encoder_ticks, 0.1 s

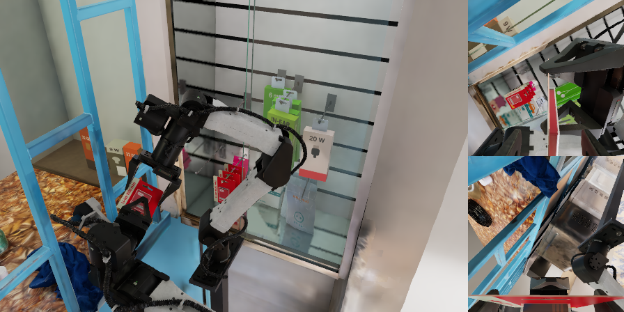R joints 24 51 78 -85 -21 98, 127 -45 307, 30 53 -79, -84 -24 -48, 79. L joints -4 11 20 -2 70 -68, 110 4 302, 27 -96 5, -48 -9 87, 53. Camera -343 515 847, 33 -78 -53, -92 -39 0
2325,2628,2931,1085,1805,3159,79,2000,2169,2281,2027,2846,1274,53

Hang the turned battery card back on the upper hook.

2325,2628,2931,1085,1805,3159,70,1992,2174,2288,2012,2839,1287,54
